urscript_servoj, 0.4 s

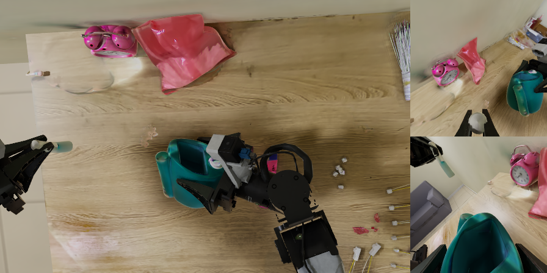R joints 22 117 66 27 -48 16, 335 154 129, 5 96 -27, 82 -19 -53, 81. L joints 31 91 76 -62 62 59, 323 372 230, 70 -54 -47, -48 -84 26, 13. Camera 480 134 809, -14 2 -99, 24 -97 -5
servoj([0.3919, 2.0477, 1.1560, 0.4750, -0.8319, 0.2744]) # right
rq_move(31) # right
servoj([0.5431, 1.5899, 1.3285, -1.0897, 1.0738, 1.0281]) # left
rq_move(218) # left

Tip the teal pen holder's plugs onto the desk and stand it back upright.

servoj([0.5042, 2.2493, 1.3444, 0.6343, -0.7441, 0.0258]) # right
rq_move(50) # right
rq_move(255) # left
